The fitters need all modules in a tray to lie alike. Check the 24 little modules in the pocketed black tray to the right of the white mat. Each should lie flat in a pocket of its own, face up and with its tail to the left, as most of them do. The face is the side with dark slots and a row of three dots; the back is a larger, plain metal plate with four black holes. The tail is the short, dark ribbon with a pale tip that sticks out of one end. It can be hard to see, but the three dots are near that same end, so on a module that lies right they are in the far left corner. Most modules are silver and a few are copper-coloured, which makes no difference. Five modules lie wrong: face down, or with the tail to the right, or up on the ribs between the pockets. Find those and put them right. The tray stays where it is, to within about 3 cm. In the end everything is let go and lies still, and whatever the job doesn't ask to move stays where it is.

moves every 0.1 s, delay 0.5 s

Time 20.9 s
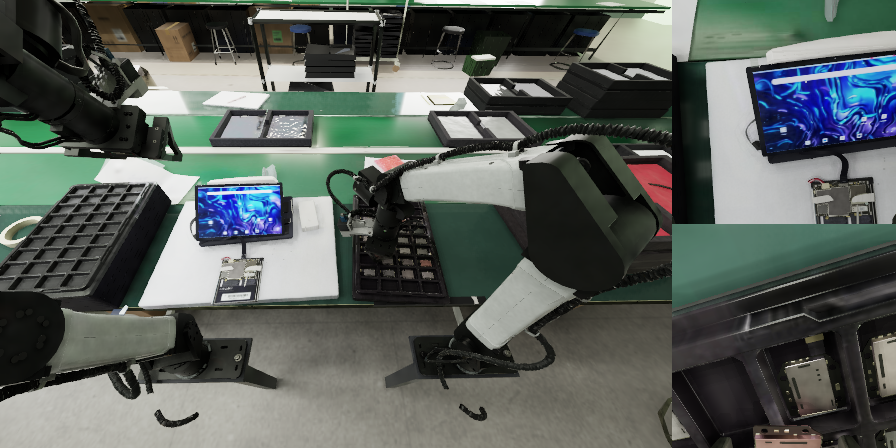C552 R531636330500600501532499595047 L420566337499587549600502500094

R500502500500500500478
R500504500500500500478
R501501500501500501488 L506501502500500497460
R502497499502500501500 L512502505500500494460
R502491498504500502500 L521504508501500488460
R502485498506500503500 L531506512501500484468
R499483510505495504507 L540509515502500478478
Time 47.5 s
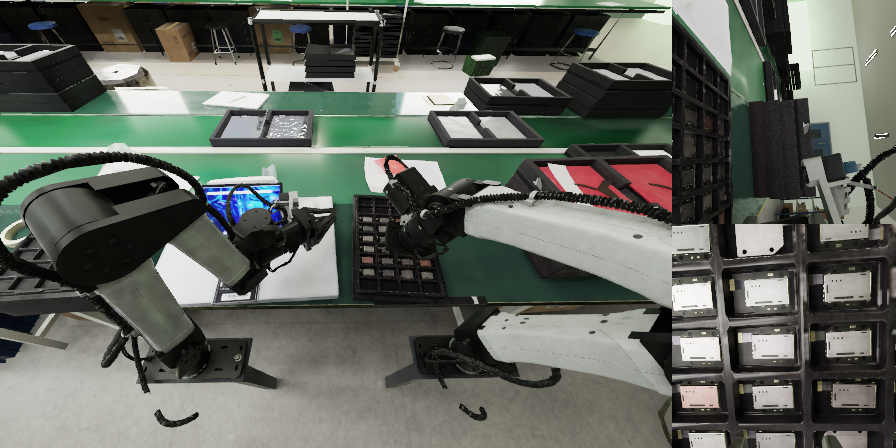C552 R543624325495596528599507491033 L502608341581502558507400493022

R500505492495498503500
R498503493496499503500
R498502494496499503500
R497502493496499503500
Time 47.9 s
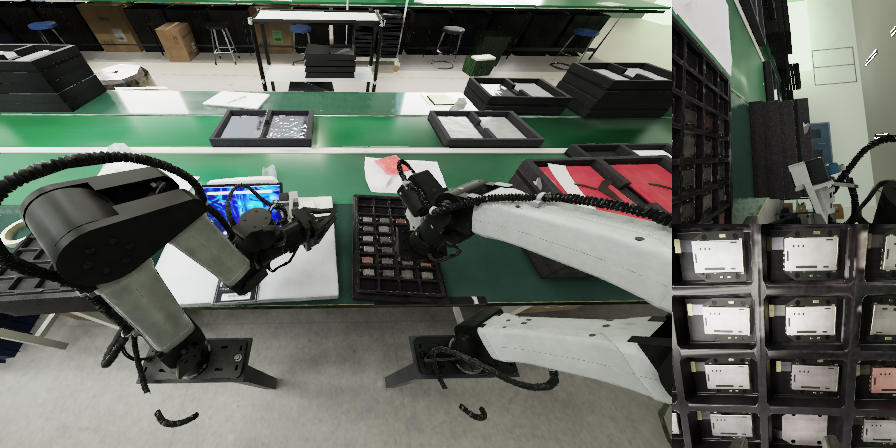C552 R548627322496598520600506495033 L502608341581502558507400493022

R497502493496499503500
R498502493496499503500
R498502493496499503500
R498502493496500503500
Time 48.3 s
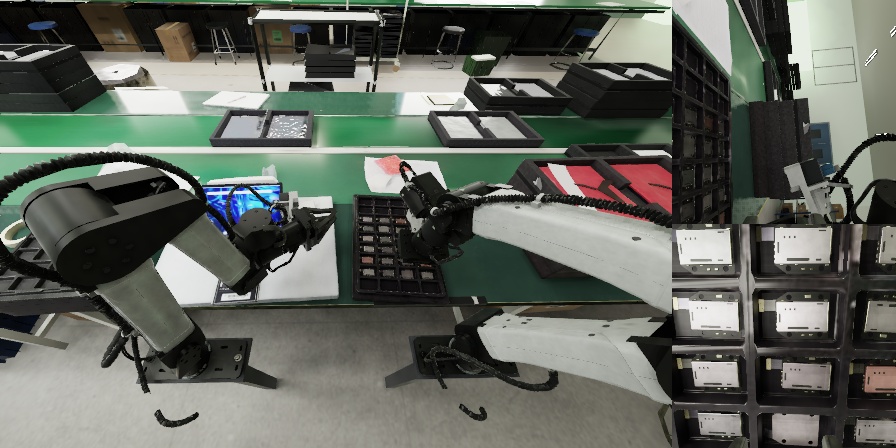C552 R549628321496598518600505496033 L502608341581502558507400493022

R498503493496500503500
R498502493496500503500
R497502493496500503500
R497502493496500503500
R497502493496500503500
R497502493496500503500
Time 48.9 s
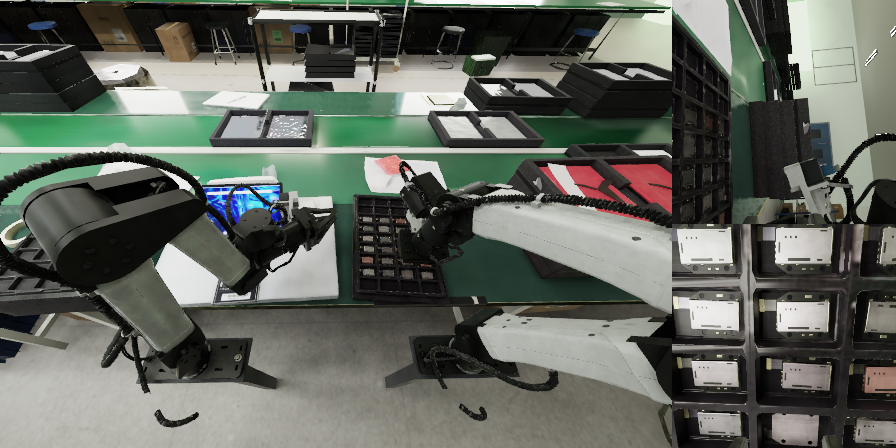C552 R549628321496598518600505497033 L502608341581502558507400493022

R497502493496500503500
R497502493496500503500
R498502494496500503500
R499501496497500502500
R500501497
R500501497
R501501497
R501501497
R501501497
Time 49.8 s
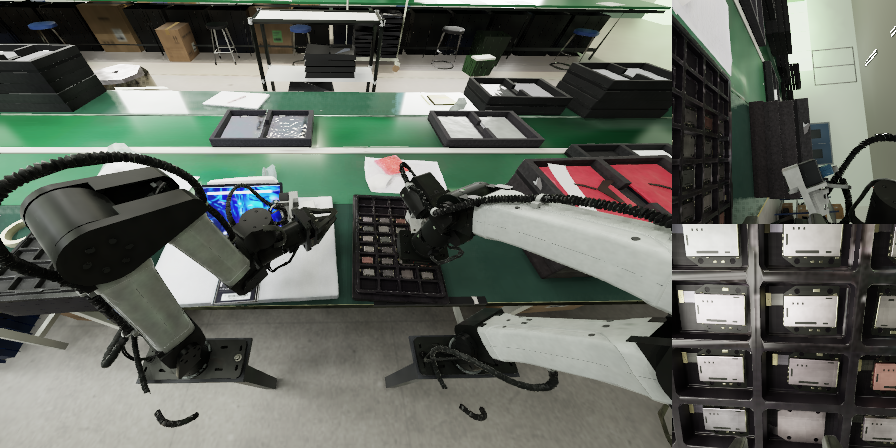C552 R548628320494598517600507497033 L502608341581502558507400493022

R501501497
R501501497
R501501497
R502504497
R503506496497500498500
R504507496497500498500
R503508497496500498500
R503510496494500497500
R503510496495500497500
R502510496495500497500
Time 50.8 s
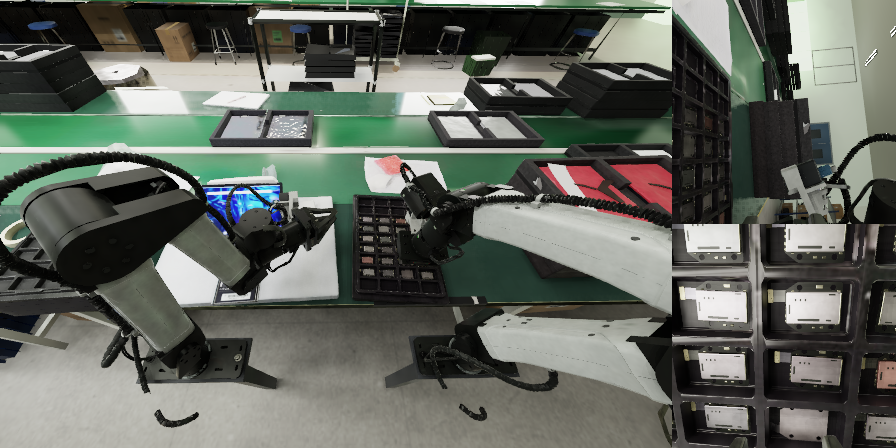C552 R548629320493598516600508497033 L502608341581502558507400493022

R502510496495500497500
R502509497495500497500
R502510497494500497500
R502510496495500497500
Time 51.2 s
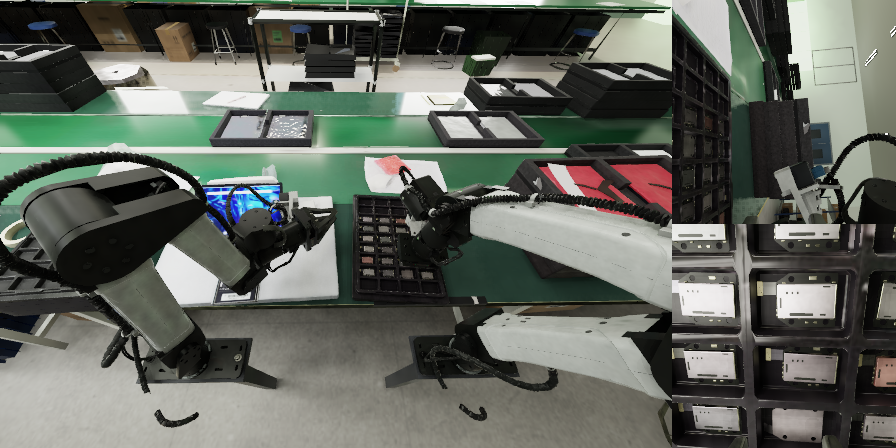C552 R548631319494599513600506496033 L502608341581502558507400493022

R502508497495500497500
R502508497495500497500
R502509496495500497500
R502508497495500497500
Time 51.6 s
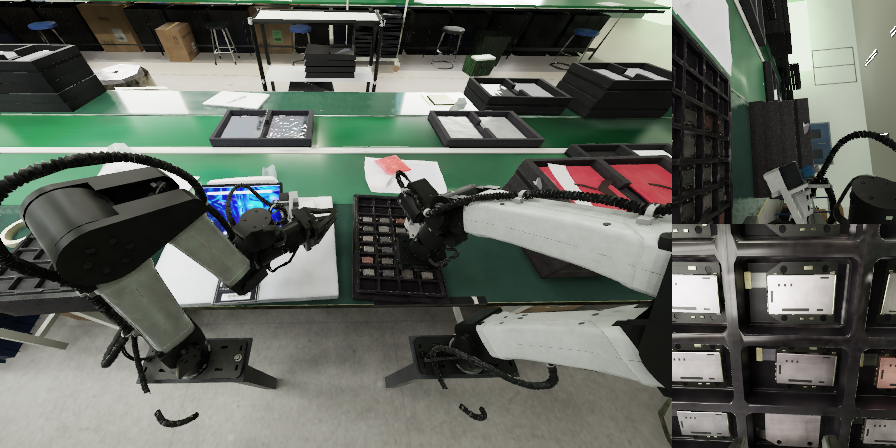C552 R549633318496600509600504496033 L502608341581502558507400493022

R502508497495500497500
R503509496495500497500
R502508496495500497500
R502508497496500497500
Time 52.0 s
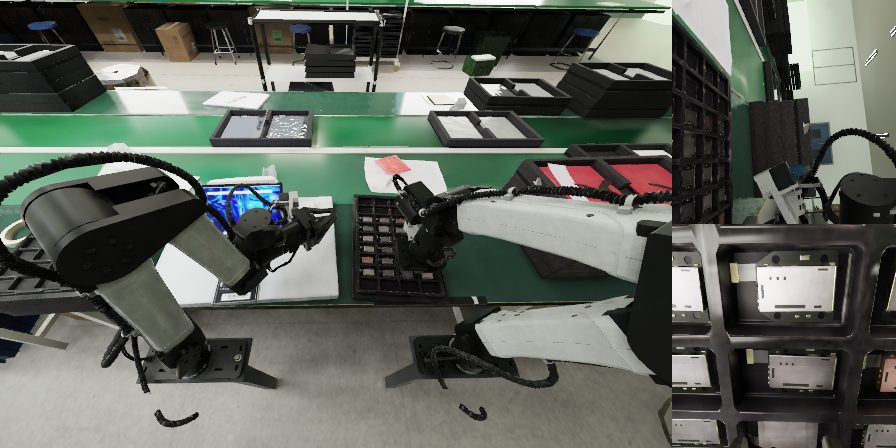C552 R549635317498600504600502496033 L502608341581502558507400493022

R502508496495500497500
R502508496495500497500
R503509496495500497500
R500500500500500500500
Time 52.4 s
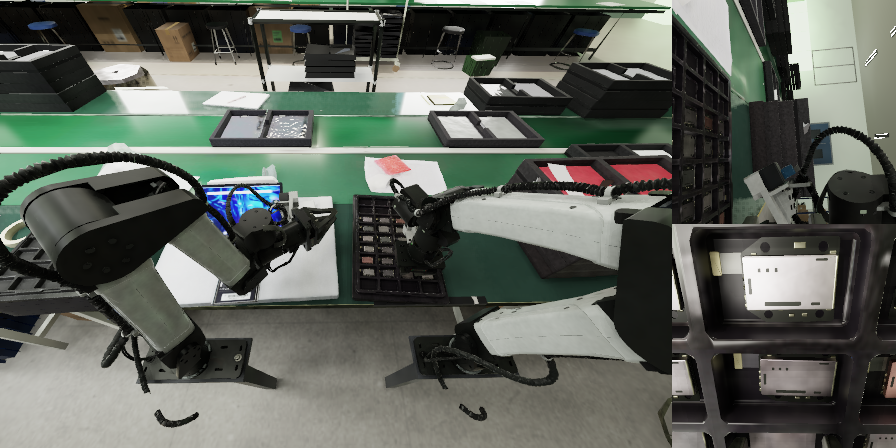C552 R550637316500600500600500496033 L502608341581502558507400493022

hold
R500499500
hold
R501502500500500500492
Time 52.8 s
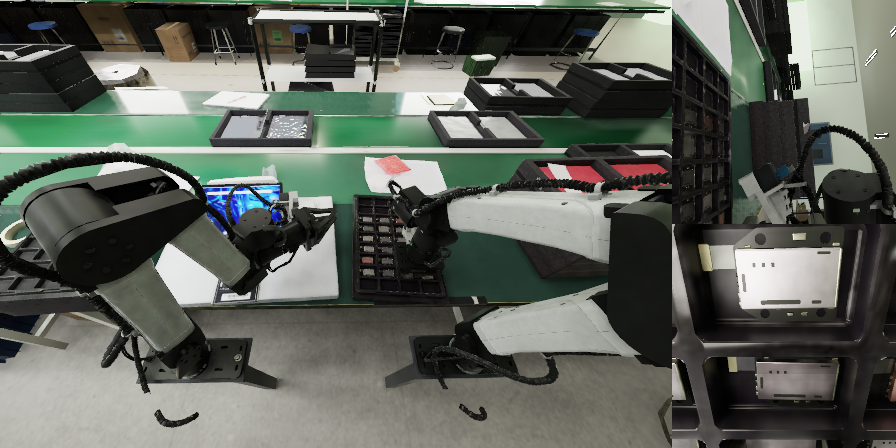C552 R550638316501600498600499496033 L502608341581502558507400493022

R501504500500500500492
R501500500502500501495
R501496499505500502500
R501490499509500503500
R500485501512500505500
R493477508509488504507
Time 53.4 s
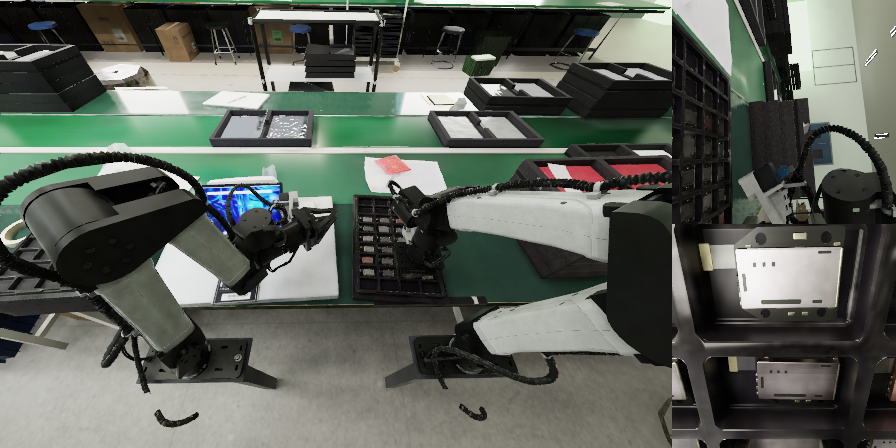C552 R550638316501600498600499496029 L502608341581502558507400493022

R488472513505477502500
R479462520501460500500
R473451526501448500500
R467454526501439500500
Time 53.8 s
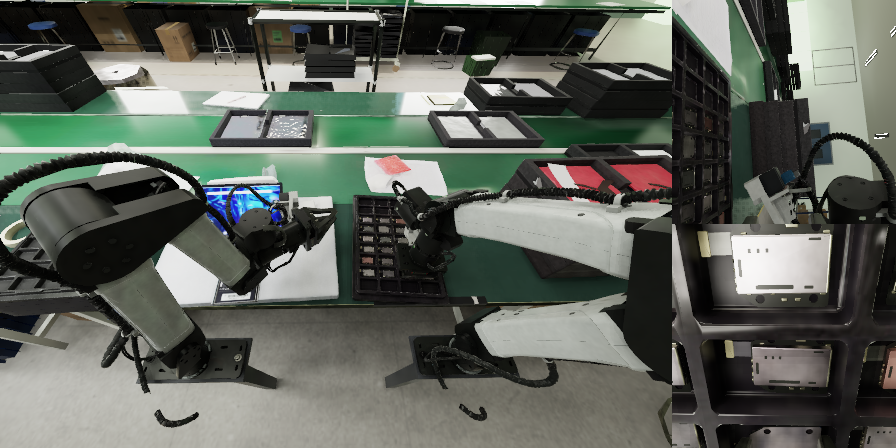C552 R550637315498600503600502496028 L502608341581502558507400493022

R466463522500433500500
R464477521500430499500
R461486524501428500500
R458491526503426502500
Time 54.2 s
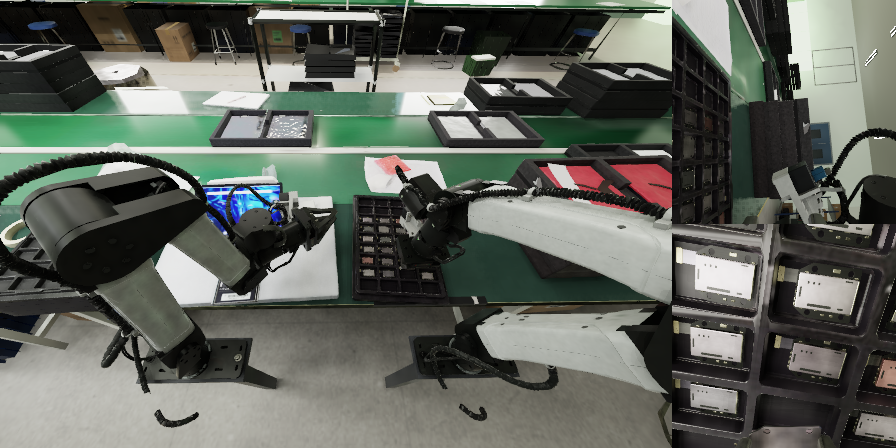C552 R547627320494599509598505518028 L502608341581502558507400493022

R456492528505426504500
R455491529506426506500
R454491530507426507500
R457492526507431507500
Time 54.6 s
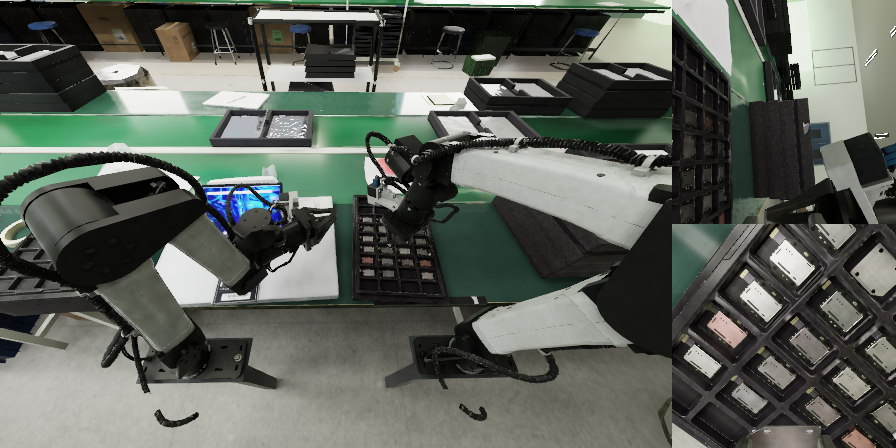C552 R537616330488599506570504571028 L502608341581502558507400493022

R460493521507436507500
R468494509504451505500
R475493501502465504500
R482494492500479502500
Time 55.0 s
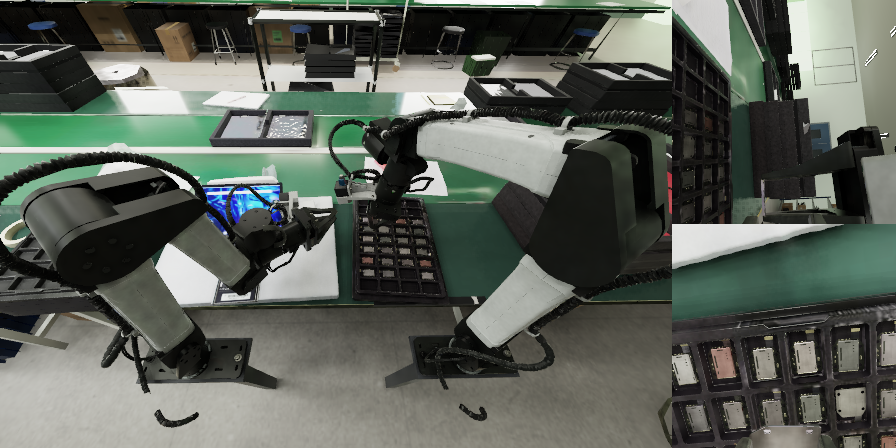C552 R524614340483599501508500600028 L502608341581502558507400493022

R485495490498487501500
R487497491497493501500
R489496493497496501500
R491499495497497501500
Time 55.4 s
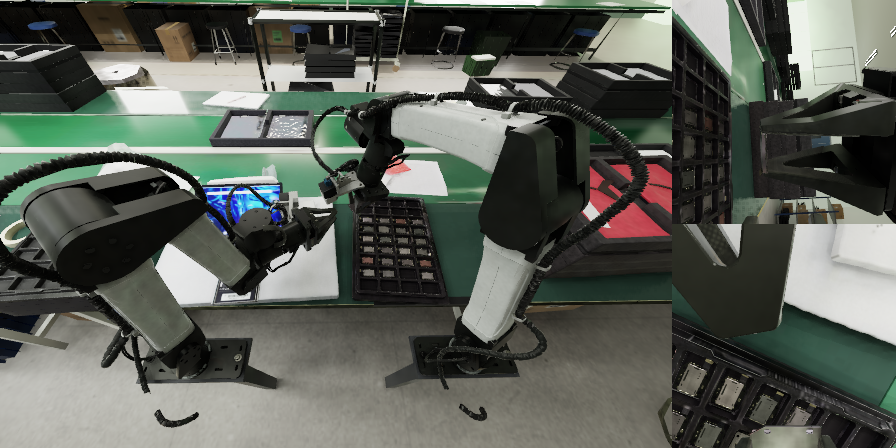C552 R514612349478597499454491588028 L502608341581502558507400493022

R491500496497497501500
R491500497498498501500
R491499497498498501500
R491500497498498501500
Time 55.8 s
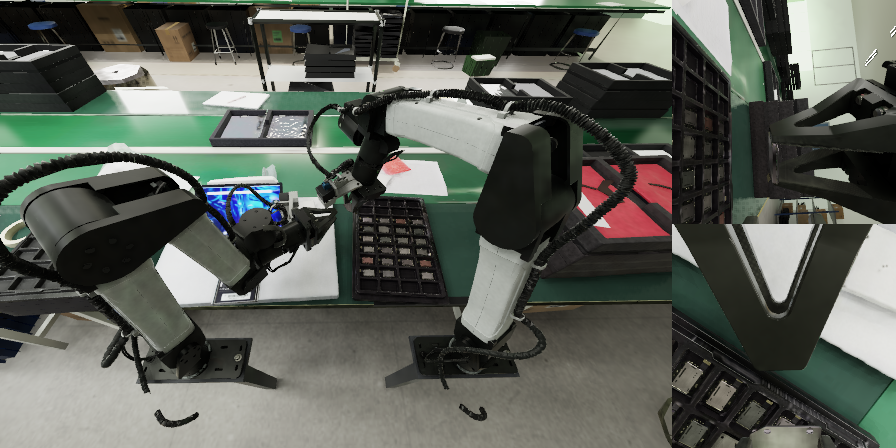C552 R512610347477597497444489582028 L502608341581502558507400493022

R491500497498498501500
R491500497498498501500
R491500497498498501500
R491500497498498501500
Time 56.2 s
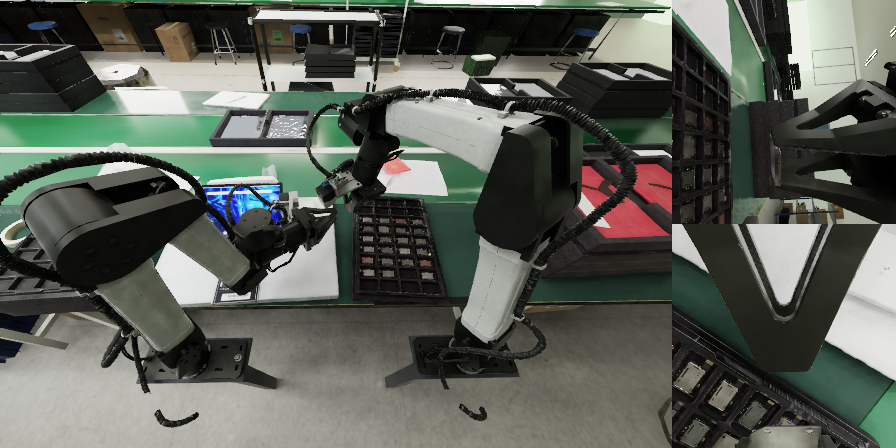C552 R512610347478597497443490582028 L502608341581502558507400493022

R493500498498499501500
R496501498
R499501499
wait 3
R497500498
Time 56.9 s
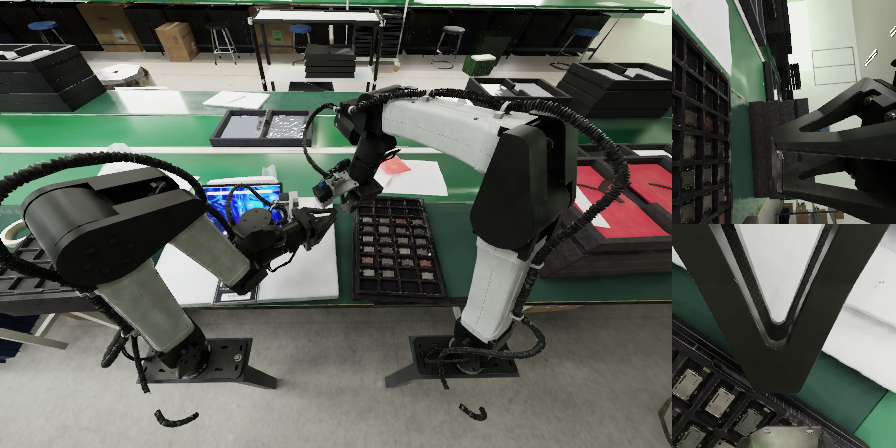C552 R510610347477597496442489581028 L502608341581502558507400493022

R495500496
R492500494
R491500492
R491500492
R491499492
R491499493
R491499493500503499500
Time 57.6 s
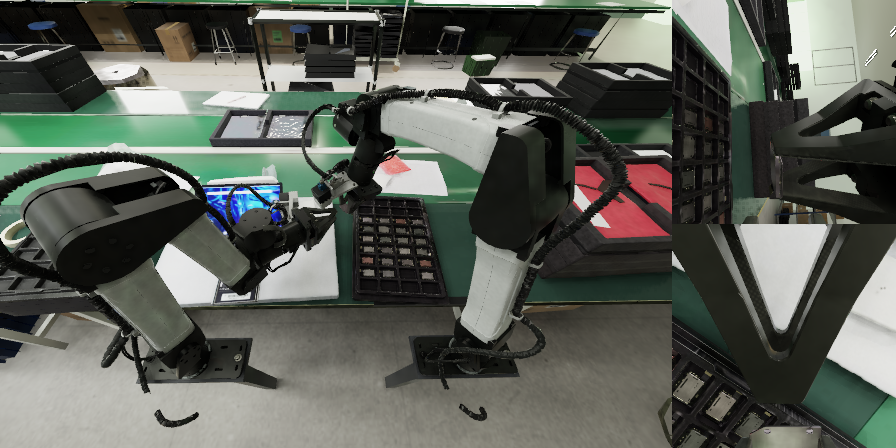C552 R509610346477597495441490580028 L502608341581502558507400493022

R493499495501503499500
R495499496501503499500
R499499500501503500500
R501498502501504500500
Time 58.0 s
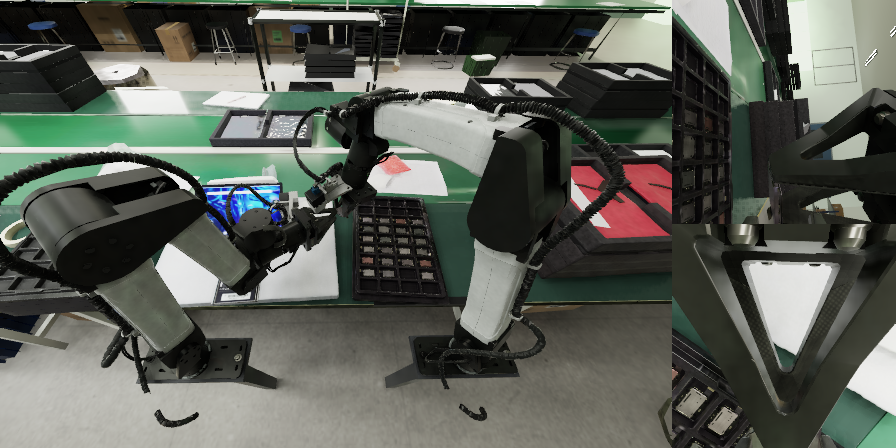C552 R506610343477597494440490579028 L502608341581502558507400493022

R501499502501503500500 L500500500500500500477
R501499502501503500500 L500500500500500500477
R501499502501503499500 L500498500501500500493
R501499501501503500500 L501495499
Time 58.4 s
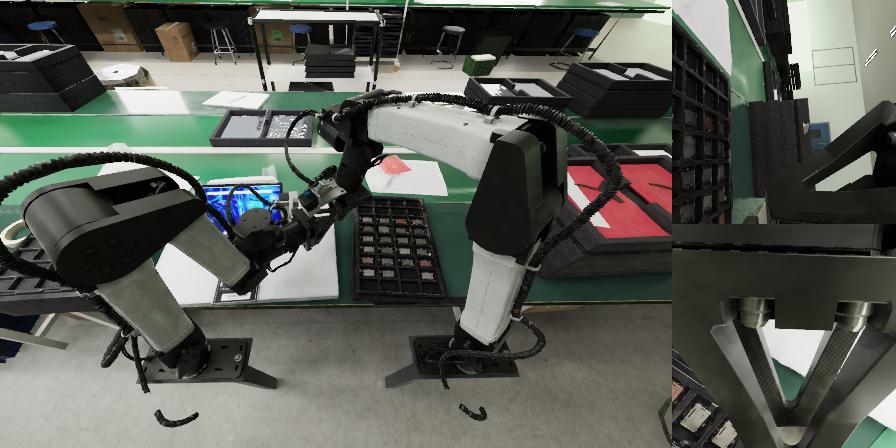C552 R503610340477597493439491579028 L502608341581502558507400493022

R501499502501503500500 L501495500
R501499501501503500500 L501495500
R501499501501503500521 L501495499
R501499501501503500521 L501495499
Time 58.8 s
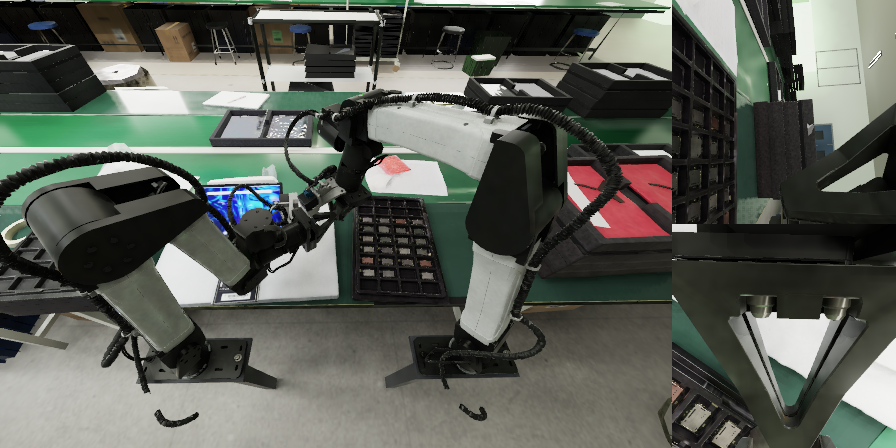C552 R503609340477597493440491579028 L502609341581504559508400495001

R501499501501503500512 L501495499
R501499501 L501495499
R501499501 L501495499
R501499501 L501495499
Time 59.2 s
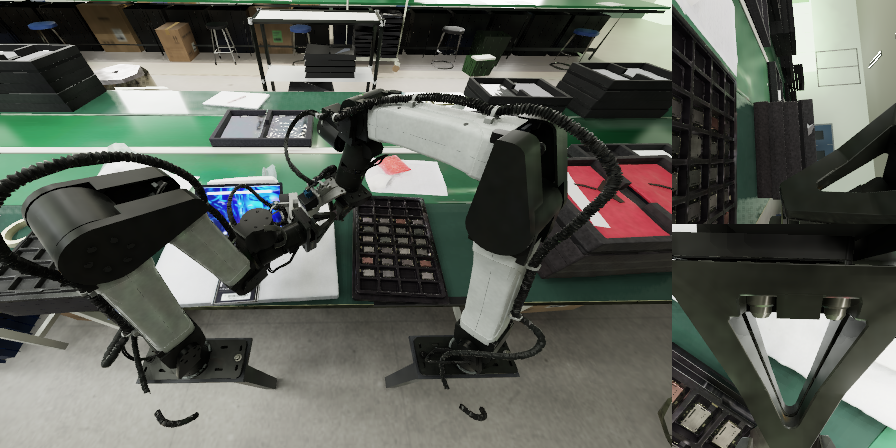C552 R503609340477597493440491579032 L502609341581504559508400495001

R502492501 L501495499
R502486500501502499500 L500496499
R502480500499513498500 L500496500
R503475500498523497500 L500497500
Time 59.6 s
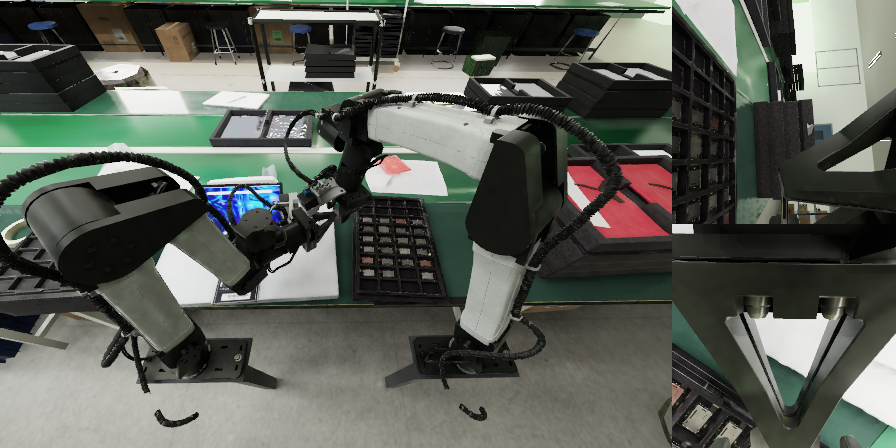C552 R503609340477597493441492580048 L502609341581504559508400495001

R504480499494542496500 L500498500
R506487498490557494500 L500498500
R507489499489568493500 L500498500
R506488501489575493500 L501498499
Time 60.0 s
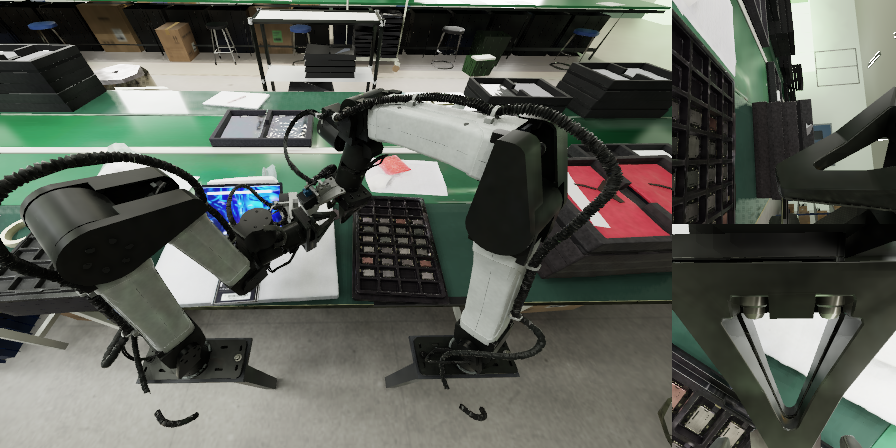C552 R503609340477597494443492582048 L502609341581503559508400494001

R505488503491578494500 L501498500
R505489504491580495500
R506489504492581496500
R506488505493582496500
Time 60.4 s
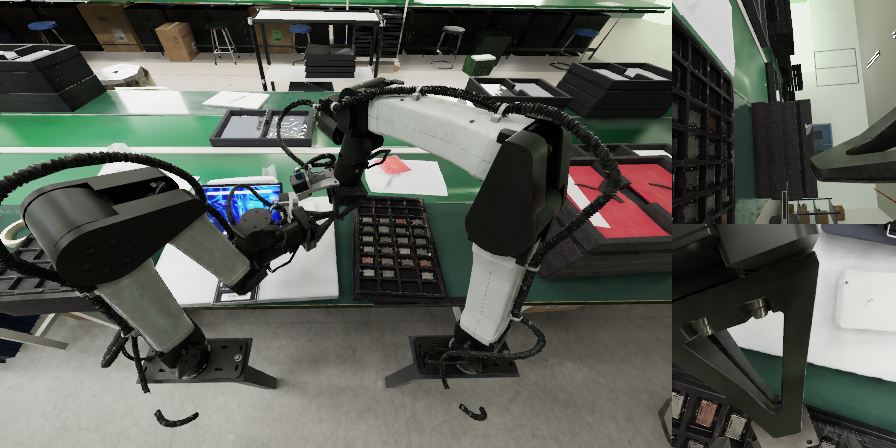C552 R502605340478597495478500598048 L502609341581503559508400494001

R506487505494582497500 L500499500519500513499
R505486506495582498500 L500499500537500526499
R506487506496582498500 L500499500552500536499
R506487506497583499500 L500499500559500542499
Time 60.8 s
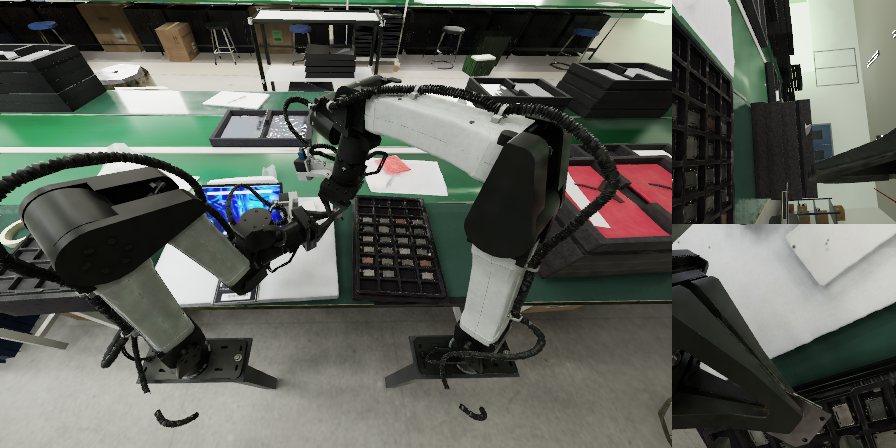C552 R502604340482598497550511586048 L502608341581503559508400494001

R506487506498582499500 L500499500563500545499
R507488506499581500500 L500500500565500546499
R507489506500569500500 L500501500566500547499
R507490506502557500500 L500502500566500547499
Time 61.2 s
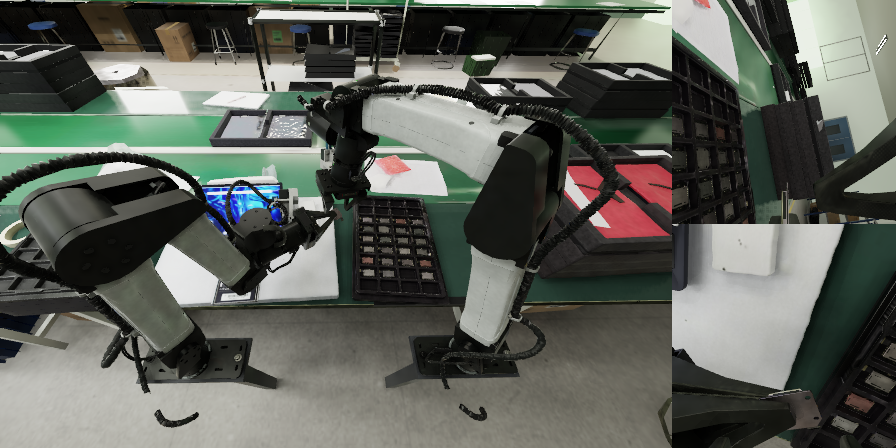C552 R503604340486599500596514525048 L502608341581503559521405476001

R507493506503538499500 L500502500566500548499
R506495506504524499500 L500503500566500548499
R506498507505513498500 L500503500566500548499
R506500506505507498500 L500503500565500548499
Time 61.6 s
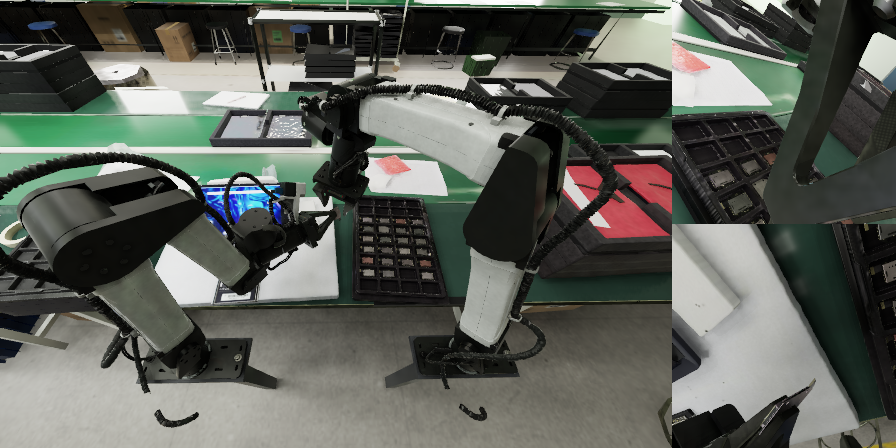C552 R503603340489599503586511450048 L502607341581502559552451430001

R505502506505503498500 L501503500565500548499
R504503507505501498500 L501503500565500547499
R504500508506500499500 L501503500565500547499
R504499507506500499500 L500504500565500547499
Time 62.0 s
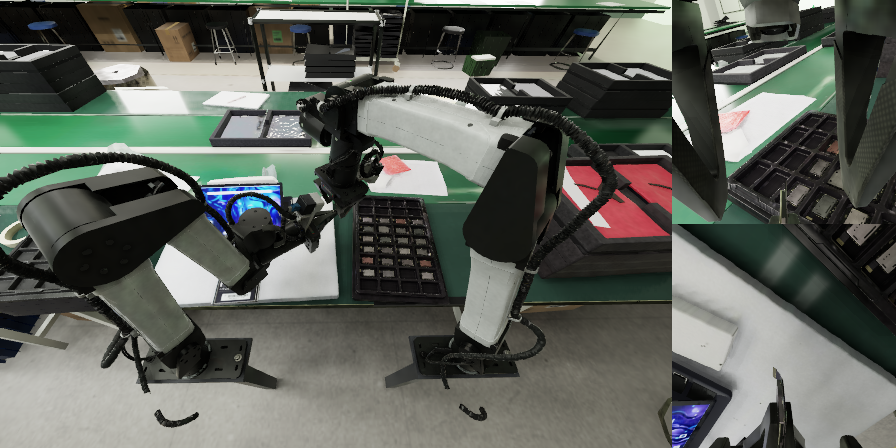C552 R503603340490599504561509422048 L502607341581501559556527422001

R504498507506500499500 L501504500546500534499
R504495507506500499500 L501504500528500522499
R504493507506500499500 L501504500513500511499
R504493506506500499500 L500504500505500506499
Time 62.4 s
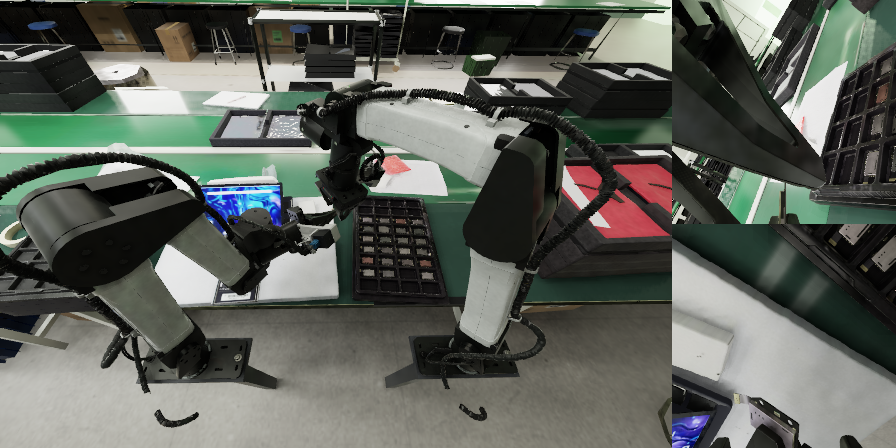C552 R503606340491600504558508419048 L502607341581501559528588461001

R505493506506500499500 L500504500
R505493506506500499500 L500504500
R505493506506500498500 L500505500
R505493506506500498500 L500505500
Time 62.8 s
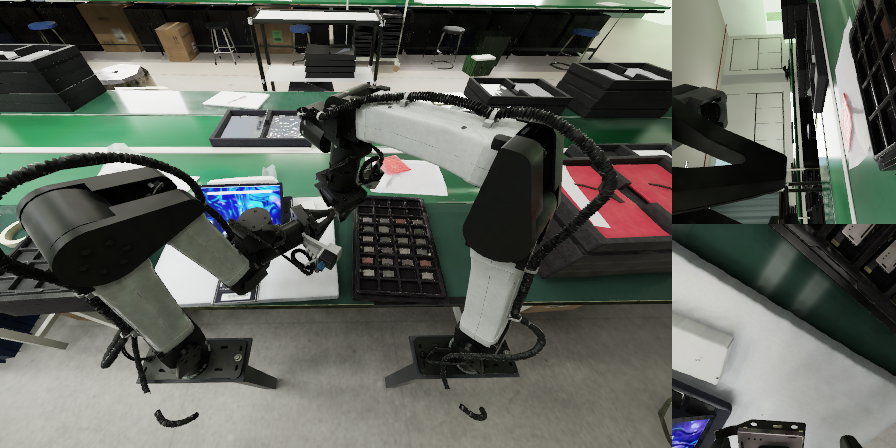C552 R503607340491600504558508419048 L502606341581500559497600504001

R505494506505500498500 L500505500
R505494506505500498500 L500505500497500500499
R505494506505500498500 L500505500497500500499
R505494506505500498500 L500505500497500500499
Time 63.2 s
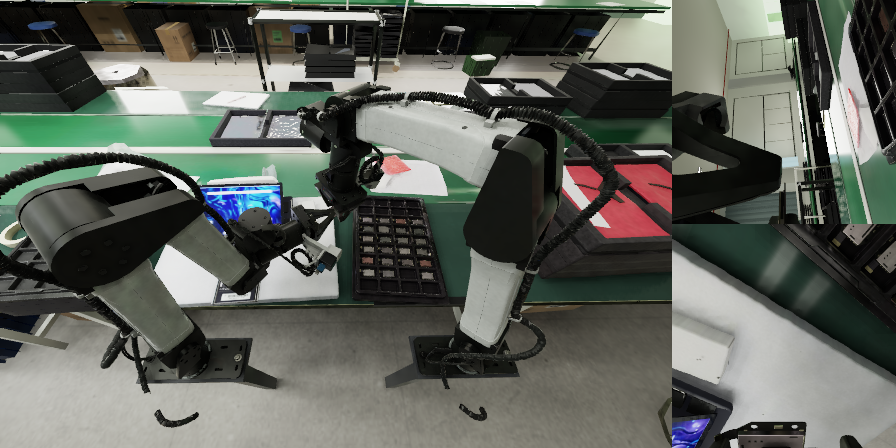C552 R503607340491599504558509419048 L502606341581500559493599509001

R505494506505500498500 L500505500497500500499
R505494506505500498500 L500505500497500500499
R504494505505500499500 L500505500497500500499
R503494504504500500500 L500505500497500500499
R501495503 L500505500
R500498502 L500505500
R500500502 L500505500
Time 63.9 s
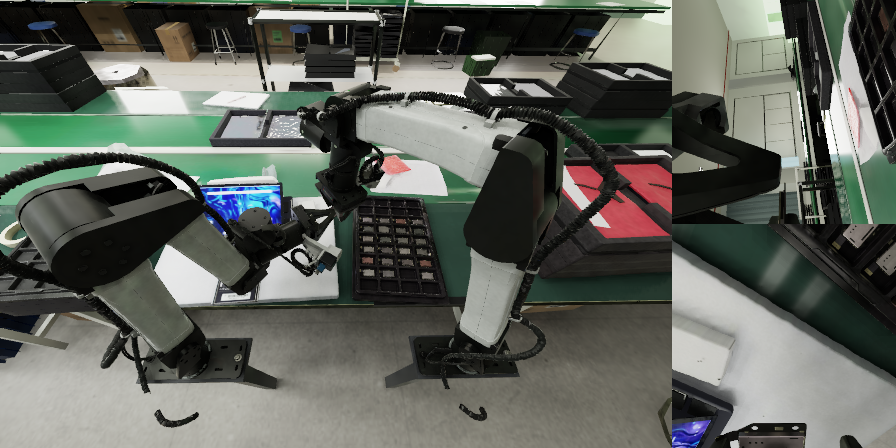C552 R503607341492600505558509419048 L502606341581500559493599509001

L500505500
L500505500
L500505500
L500504500
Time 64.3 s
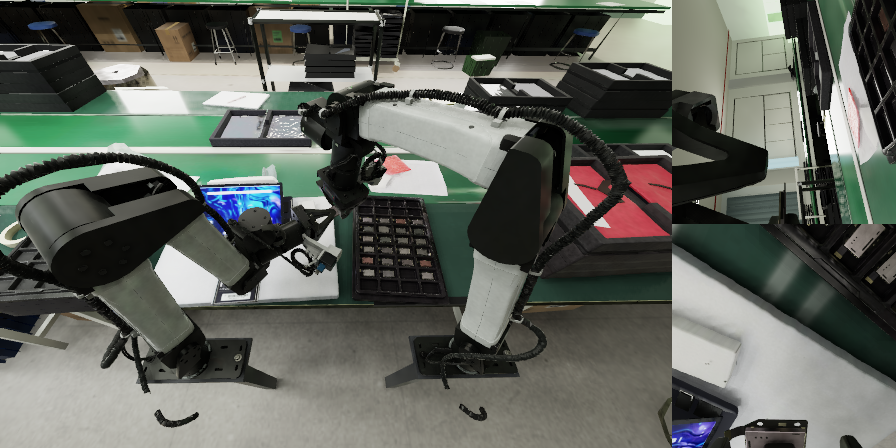C552 R504605341492599508558511419048 L502606341581500559493599509001

L500503500
hold
hold
L500502500
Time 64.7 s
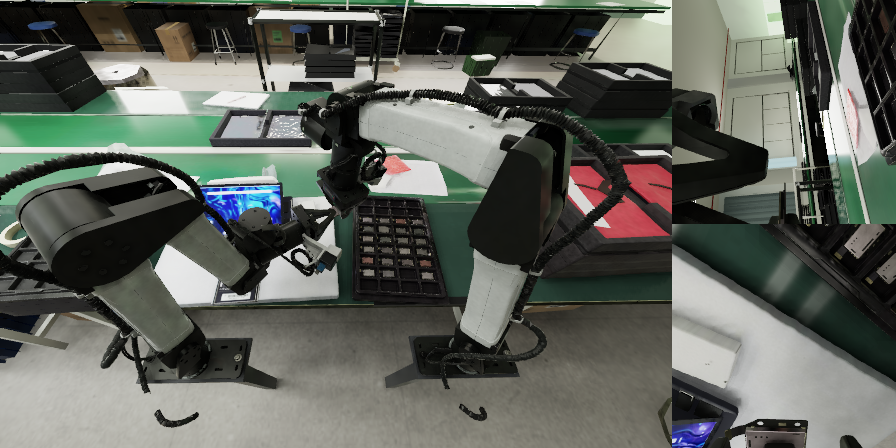C552 R504605341492599508558511419048 L502607341581500559494599508001

hold
R497499499500501500500
R493498499500503501500
R493502499
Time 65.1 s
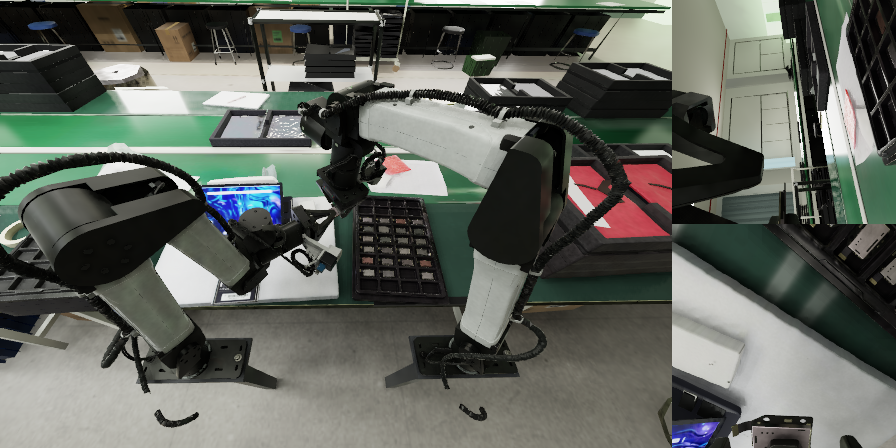C552 R504605342492599509558512419048 L502607341581501559494600508001

R494505500499502500500
R495506502499502499500
R496508501498501498500
R496510501497501498500
R496512501497501498500
R496513501497501497500
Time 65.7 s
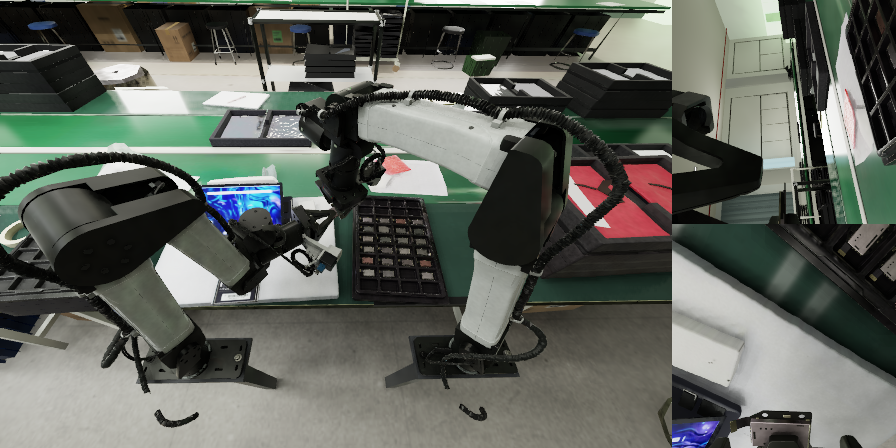C552 R503605341492599509557512419048 L502607341581501559493600507001

R496515502496501497500
R496515501496501497500
R496515501496501497500
R496513501497501497500
R496512501497501498500
R497512501497501498500
R496512501497501498500
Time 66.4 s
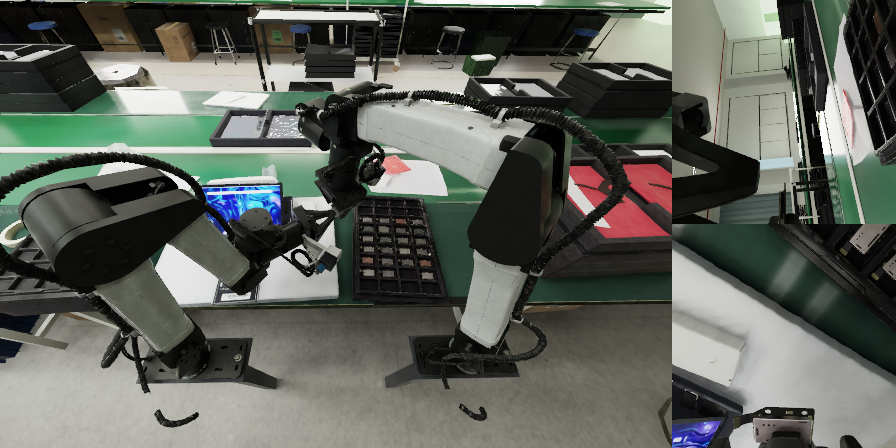C552 R503605341492599510557512419048 L502607341581502559493600507001

R496512501497501498500
R496512501497501498500
R496512501497501498500
R496512501497501498500
R497510501497501498500
R497506501
R497499501
R498496501
R498496501
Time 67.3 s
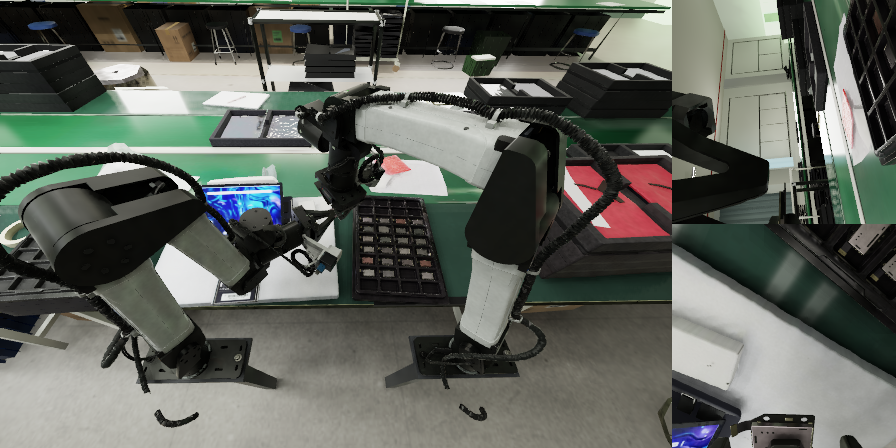C552 R503607341493599509557511418048 L502607341581502559493600507001

R498497500
R498497500
R498497500
R498497500
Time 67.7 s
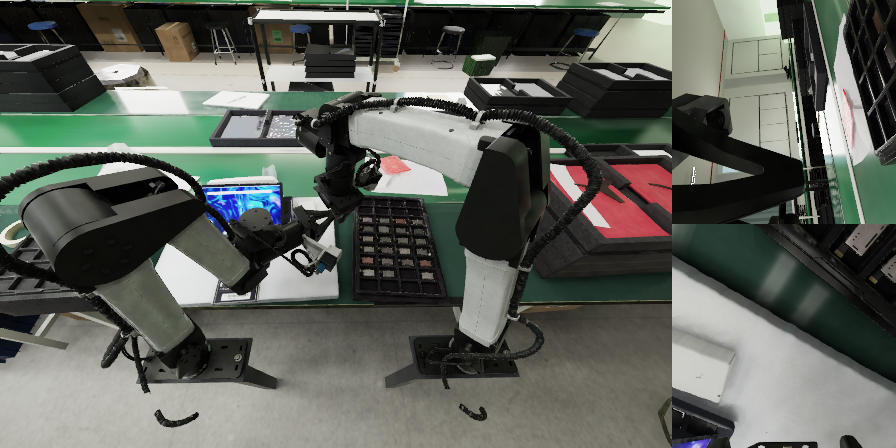C552 R503610342495600506556508418048 L502607341581502559493600507001

R499497500
R499498500
hold
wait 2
R500500499499500500476
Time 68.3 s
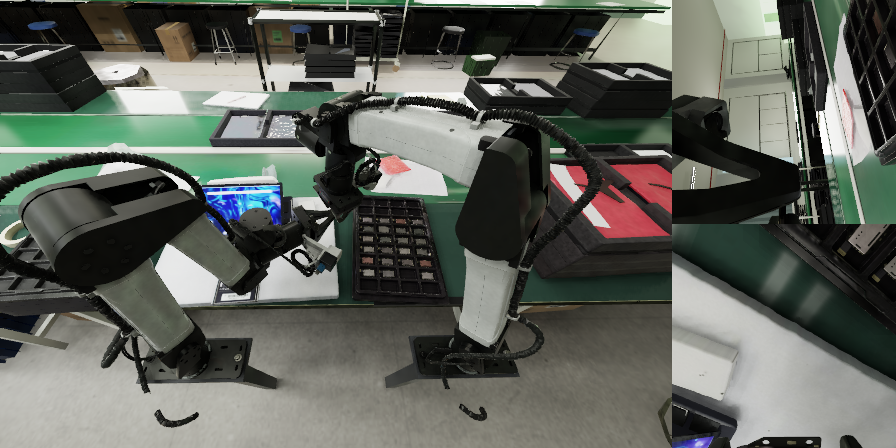C552 R502609342495600507556509418048 L502607341581502559493600507001

R501500499499500500476
R501501498499500499487
hold
hold
hold
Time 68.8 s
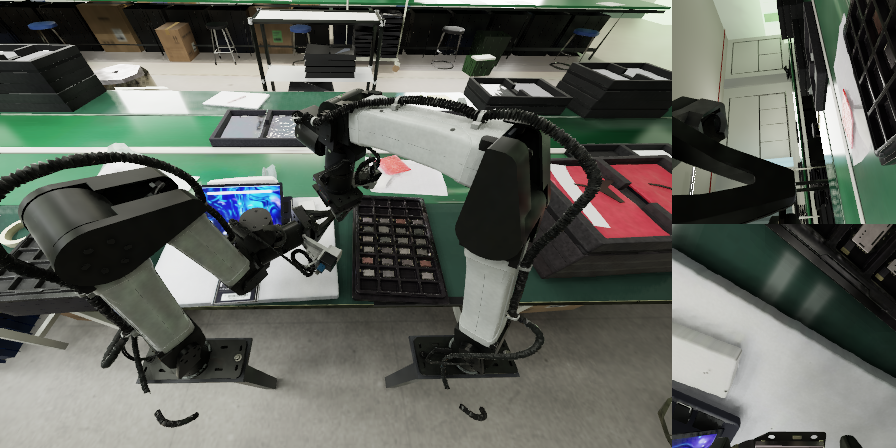C552 R502609342494600507556509418043 L502607341581502559493600507001

R500500499500500500506 L501500499500501500522
L501500499500501500522
L501500499500501500515
L501498499
L501498499
L501498499
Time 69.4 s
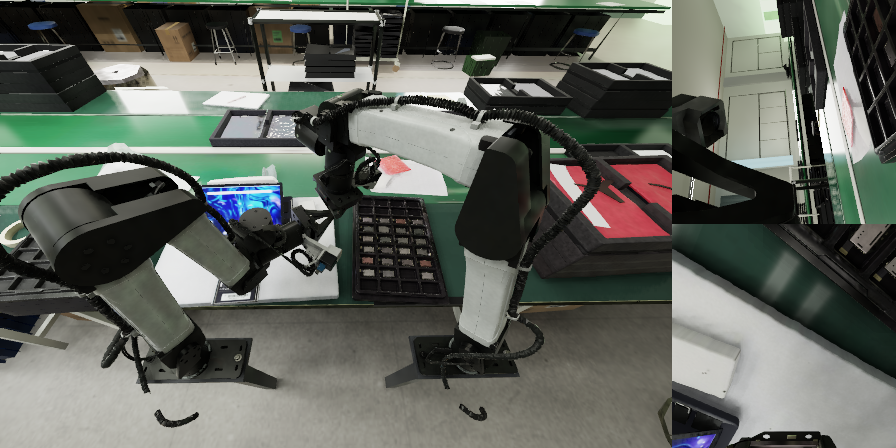C552 R502609342495600507556509418028 L502607341580502559493600507004

R504500504 L501498498
R510500508 L502498498
R520503508501496500500 L502498498
R529505507503493500500 L501498499
R541511495507484499500 L501498499
R546508484513475499500 L501498499
R552508472517467497500 L500495501
R551510471521462496500 L498495503
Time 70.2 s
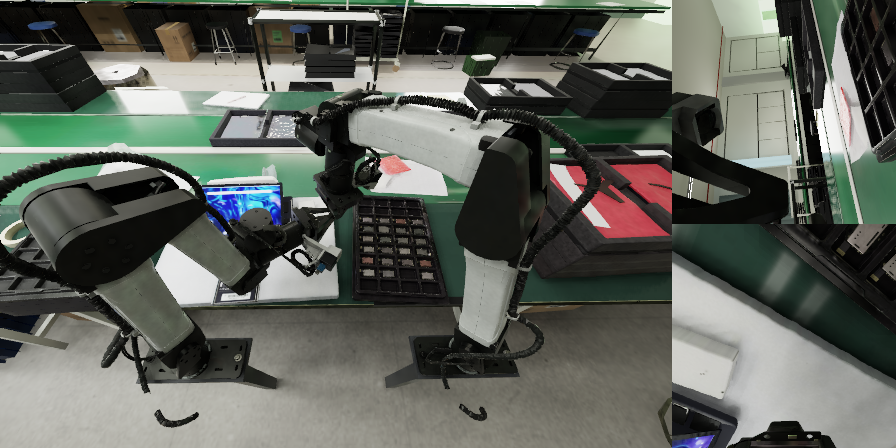C552 R503609342495600507556508418028 L502608341580502559493600506022

R548513476523459495500 L498495503502498499500
R546515478525459494500 L498495503502498499500
R544515481524460492500 L498495503502498499500
R543515482524461490500 L498495503502498499500
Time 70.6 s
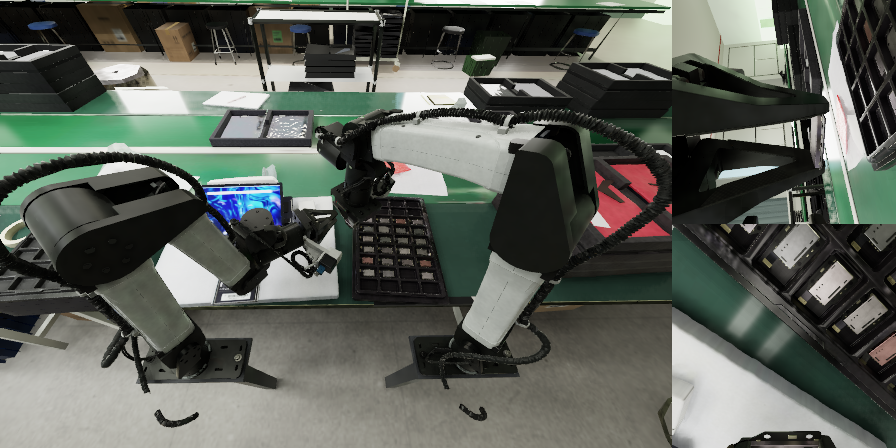C552 R515616337497600508567508426028 L503609340582503557492600505022

R534512489521467491500 L498495503502498499500
R528510494518473491500 L498495502
R518507504513483494500 L499495502
R513505509510490496500 L499495502
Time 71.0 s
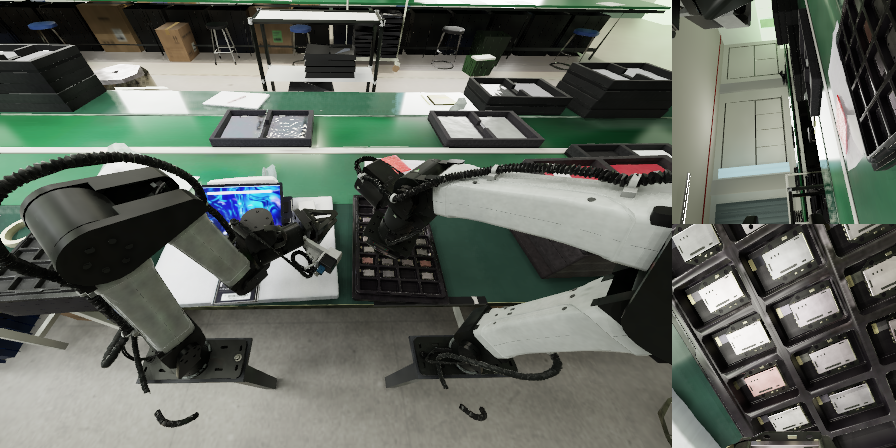C552 R533623323497598521589512457028 L503609340582503557492600505022

R509504511507495498500 L499495502
R507504510506496499500 L499495502
R506503509506497500500 L499495501
R505502508505498500500 L499495502
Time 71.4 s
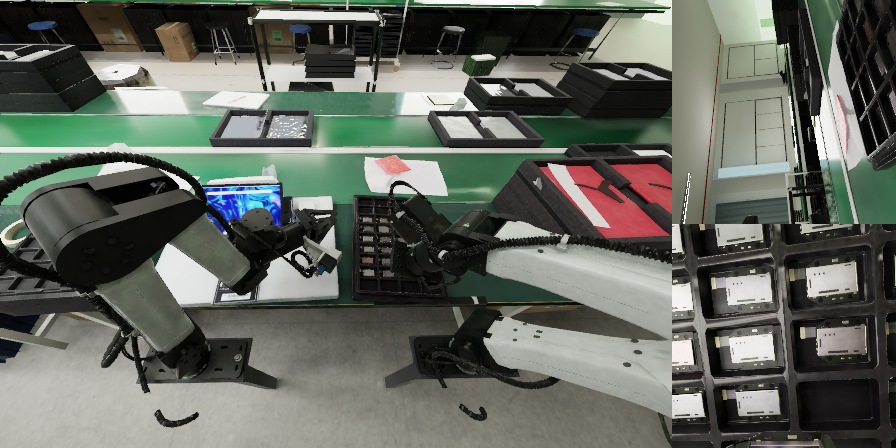C552 R544628315494594535599510488028 L503609340582503557492600505022

R503500507505498501500 L499495501
R502499506505499501500 L499495501
R502499505505499501500 L499495501
R502500505504499501500 L499495501
